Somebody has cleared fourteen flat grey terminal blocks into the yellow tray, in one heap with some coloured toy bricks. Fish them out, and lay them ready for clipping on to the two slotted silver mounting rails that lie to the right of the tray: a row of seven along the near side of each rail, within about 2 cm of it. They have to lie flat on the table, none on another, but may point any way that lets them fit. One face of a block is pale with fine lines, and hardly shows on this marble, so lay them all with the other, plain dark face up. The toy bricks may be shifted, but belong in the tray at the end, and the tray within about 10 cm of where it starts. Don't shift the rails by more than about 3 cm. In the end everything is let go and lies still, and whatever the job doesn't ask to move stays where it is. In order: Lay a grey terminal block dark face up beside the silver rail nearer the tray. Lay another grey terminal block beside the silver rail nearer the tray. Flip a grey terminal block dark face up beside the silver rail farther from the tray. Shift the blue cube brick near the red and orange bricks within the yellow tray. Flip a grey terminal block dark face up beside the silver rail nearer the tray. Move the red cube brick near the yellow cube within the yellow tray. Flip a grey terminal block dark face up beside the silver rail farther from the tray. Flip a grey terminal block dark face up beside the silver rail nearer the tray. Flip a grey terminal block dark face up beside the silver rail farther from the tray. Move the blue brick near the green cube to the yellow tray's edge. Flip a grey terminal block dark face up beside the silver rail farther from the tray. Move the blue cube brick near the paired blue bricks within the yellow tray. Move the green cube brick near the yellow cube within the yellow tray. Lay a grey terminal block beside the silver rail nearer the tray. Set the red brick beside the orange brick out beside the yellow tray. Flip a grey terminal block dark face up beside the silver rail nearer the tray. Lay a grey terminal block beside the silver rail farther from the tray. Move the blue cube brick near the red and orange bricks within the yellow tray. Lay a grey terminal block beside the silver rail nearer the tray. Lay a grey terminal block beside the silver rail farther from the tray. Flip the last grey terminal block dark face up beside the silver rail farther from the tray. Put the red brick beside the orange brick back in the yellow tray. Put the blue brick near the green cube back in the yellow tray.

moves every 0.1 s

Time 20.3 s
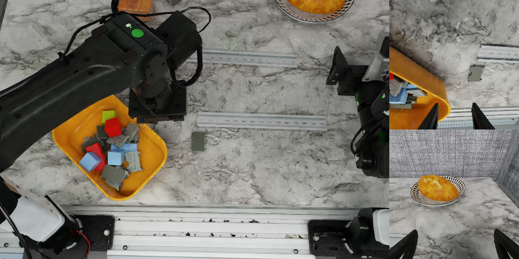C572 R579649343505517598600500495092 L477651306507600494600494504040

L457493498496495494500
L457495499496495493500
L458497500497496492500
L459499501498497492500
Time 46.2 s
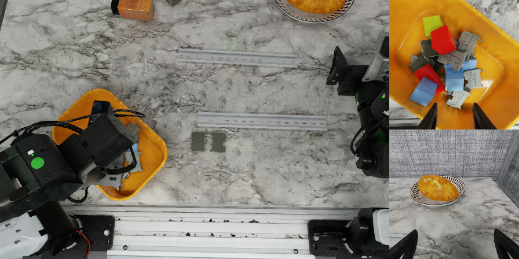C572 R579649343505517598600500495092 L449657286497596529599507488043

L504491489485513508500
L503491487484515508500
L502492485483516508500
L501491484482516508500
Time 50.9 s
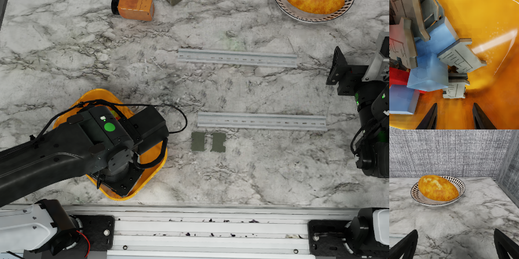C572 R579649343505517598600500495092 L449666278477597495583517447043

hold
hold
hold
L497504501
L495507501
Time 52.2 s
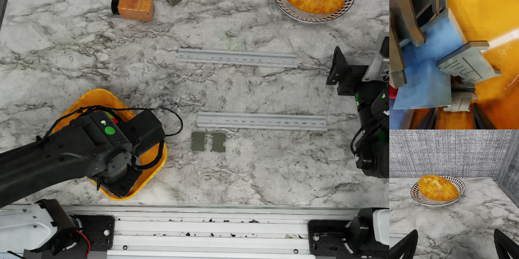C572 R579649343505517598600500495092 L447672278477597495584517448043

L501501502
hold
hold
hold
hold
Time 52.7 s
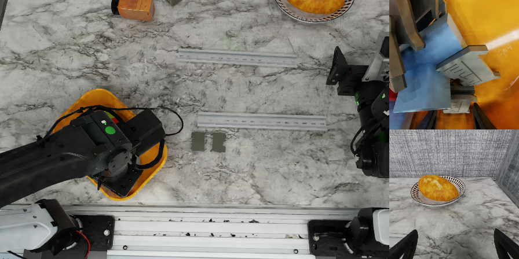C572 R579649343505517598600500495092 L447672278477597495583517448043

R491497497498497503500 L500500500500500500480
R481493494496494506500 L500500500500500500480
R471489491492489511500 L504491503500500500488
R463489489489485515500 L508481506500501499488
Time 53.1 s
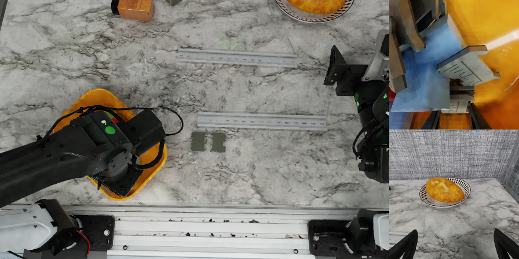C572 R574644341499518598600505500092 L447671279477597496583517448035

R460494489485483518500 L513473511504505494488
R458500488482481519500 L516469515508510489490
R457504486479480520500 L516469515510514485490
R456503484479480520500 L517468516512516483490
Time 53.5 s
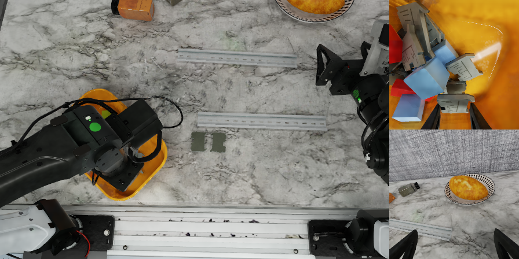C572 R564639339479526594596522515092 L451664283488599505580513442035

R455499483480480520500 L521468519512517482490
R454496483481480520500 L524469520512518481490
R455494483482480520477 L528469522513518480490
R456491482483480520477 L530469523513519478490
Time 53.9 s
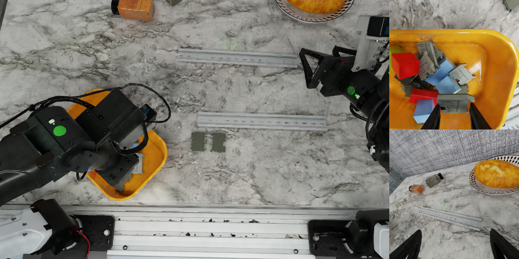C572 R552637336457533584586543527076 L455657287504599516572508431035

R456488482484480521487 L533468524514520477490
R456485482484479521500 L534467526515520476490
R455483482484479521500 L537466526516521476490
R456484482484479520500 L538465527516521475490
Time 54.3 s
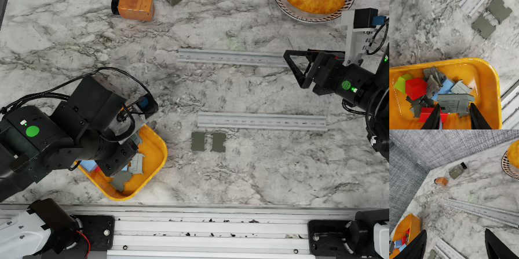C572 R540633332436533570570562535069 L460651293524594523562504422035

R456484481484479520500 L540464527517522475490
R457483482485480520500 L540464528517522475490
R457481482485480520500 L541462527518522474490
R458478483486480520500 L541462527518522474490
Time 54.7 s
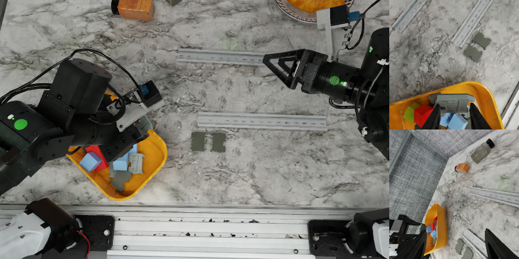C572 R528631328420529552551579534069 L467645300545585528549502413035

R458474484488480521500 L541462526518523474490
R459472485489480521500 L540463526518523474490
R459471485489480521500 L540462525519523474490
R459470486490480521500 L539460524520523473490
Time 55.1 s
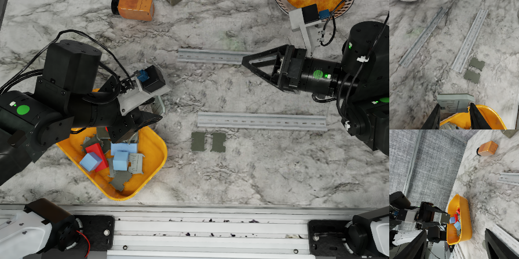C572 R516627324407519533529591529069 L475640308565571528535504407035

R457469488491481521500 L539459523520523473490
R458470489492483519500 L536460521519522474490
R469473492496487515500 L530465514516519479490
R482475495499492510500 L527464512516518480490
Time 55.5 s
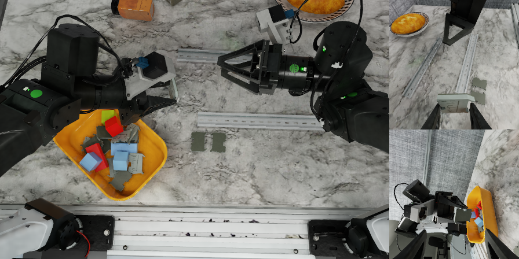C572 R505624322402506518510597521069 L483636314580555523522508403035

R493480498502496507500 L525463512516517480490
R496485499502497504500 L524464513516516481490
R496490499502498503500 L519467510514513484490
R496493499502498502500 L518465508514512486490
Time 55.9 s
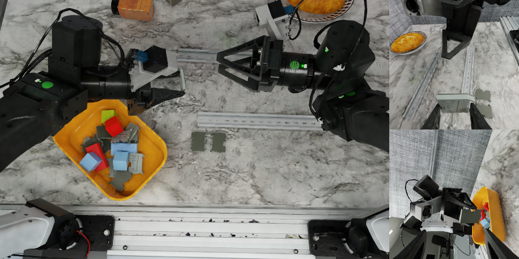C572 R504620321401502517506597522069 L487633317588544518514512402035

R496494500 L516465507513511486490
R497496500 L515467508512510487490
R498497500 L514469508512510488490
L513470507511509488490
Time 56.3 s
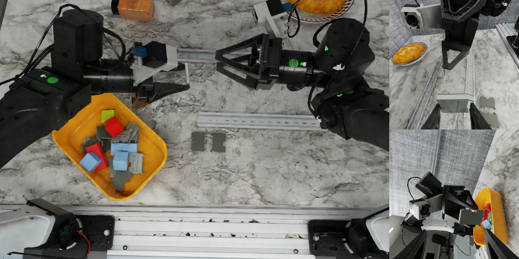C572 R504619321401501515504597524069 L490630319592537515510516402035

L513470507511509488490
L512471506511509489490
L510473504509508491490
L508474503508506492490
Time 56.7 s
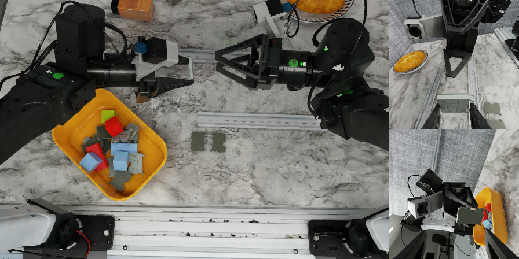C572 R503619321401501515504597524069 L492629320594532513507519402035

L506475501508505493490
L506478501507505494490
L505479500506505494490
L505480500506504494490
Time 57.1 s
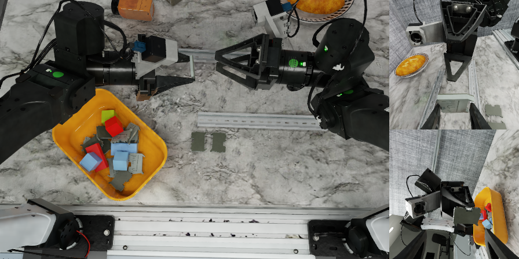C572 R503619321401501515504597524069 L492626321595530512505522402035

L504483501505503495490
L503489500503502497490
L502493500
L501497500
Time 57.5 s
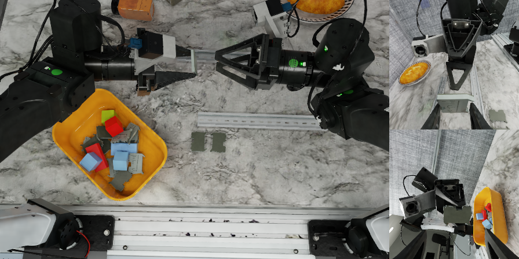C572 R503619321401501515504597524069 L493623321596525511504525403035

hold
hold
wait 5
R492501501499501499500
R485502501498502499500
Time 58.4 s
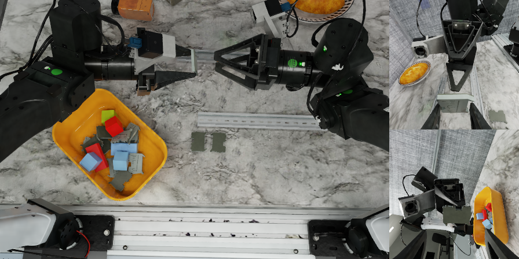C572 R502619321401501514504597524069 L493622321596525510504525403035

R482503502498503499500
R488504504498504499500
R492504507498505499500
R493502507498504499500
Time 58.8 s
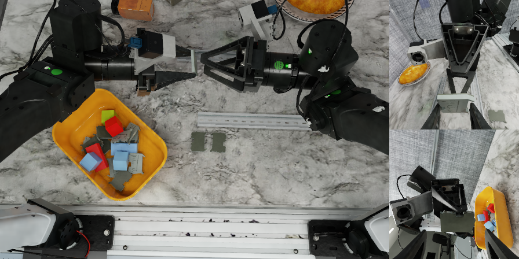C572 R497620321401502515505597523069 L493623321596526510504525403035

R492501505499504499500
R491502504499503499500
R494503504499503499500
R494503505
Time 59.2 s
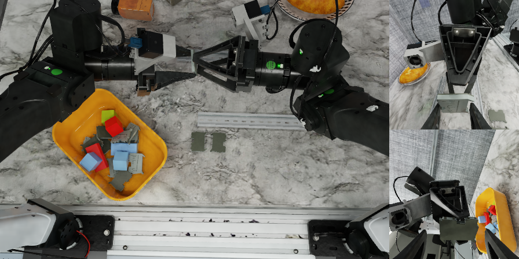C572 R494620321401502515506597522069 L493623321596526511504525403035

R494502504
R495502503
R497501503
R500501504
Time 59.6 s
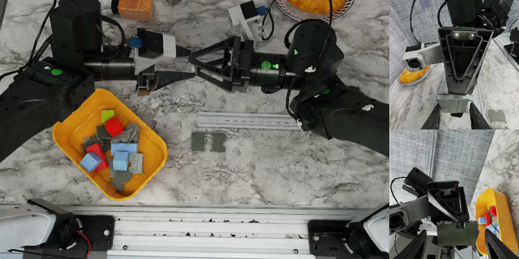C572 R493620321401502516506597522069 L493623321596526511504525403035

R501501504
R501501503
R501501503500502500467
R501501503500501500467
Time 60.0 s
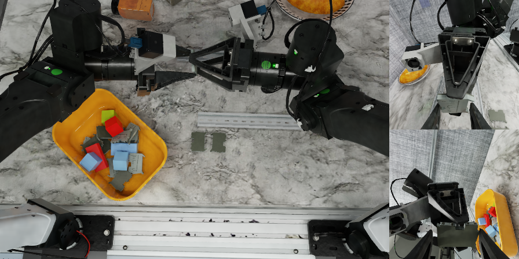C572 R493620322401503517506598521050 L493623321596526511504525403035

R501501502500501500482
R500500501500500500491
R500500501500500500491
R500500501500500500491
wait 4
L500501500500500500516
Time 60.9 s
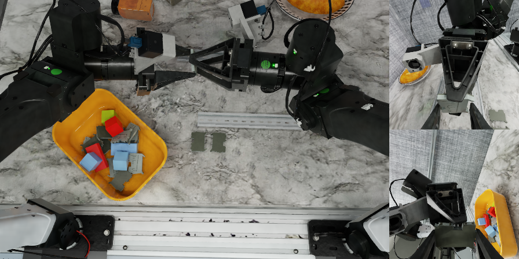C572 R493620322401503517506598521046 L493623321596526511504525403036

L500501500500500500516
L500501500500500500512
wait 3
R510502501 L491504496
R519505502 L482507493
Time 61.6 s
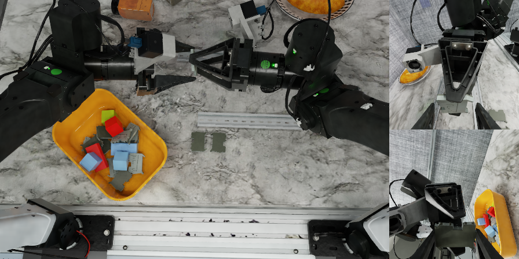C572 R494621323402503518507598521046 L492623321596526511505525403050

R526511503506499494490 L478511489495494504500
R528517501511496488490 L478511485491490508500
R527522497514493483490 L482511484487486510500
R525522495515491480490 L482515486484483513500
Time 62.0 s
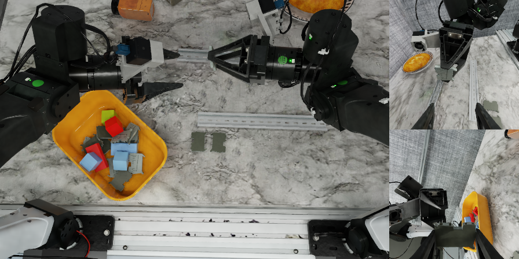C572 R502625326403512519517594530046 L486624318593532519513521403050

R524522496515490479490 L482522486481480514500
R525525495514489478490 L482525486479479515500
R526528493513488478490 L482526485479479515500
R527531491512488478490 L480526486479478515500
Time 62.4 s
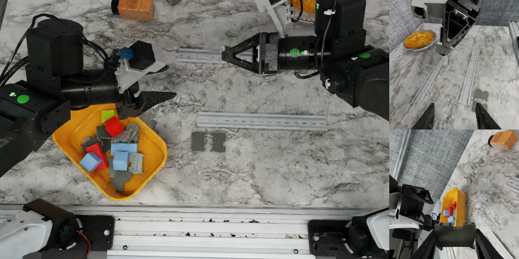C572 R509629329406529517534581548046 L482628315583548529529508405050

R526533490510487477490 L480525487480478515500
R527537491508487477490 L479522487481478515500
R528537492508487476490 L479519487482477515490
R529536492507487476490 L479515488483477514490
